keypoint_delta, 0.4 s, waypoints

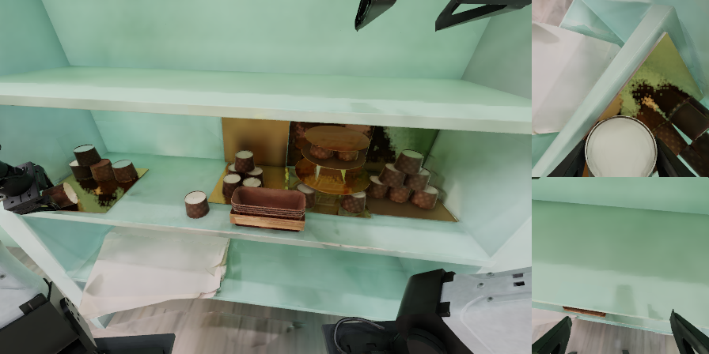R 154 -15 298, -3 55 83, 100 -2 4, 92. L -545 365 428, -7 85 52, -54 -47 70, 58. Camera 402, 1 56 83, 100 -2 0

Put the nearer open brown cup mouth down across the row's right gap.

R500500500500499500500500500 L513479479495462527482482546
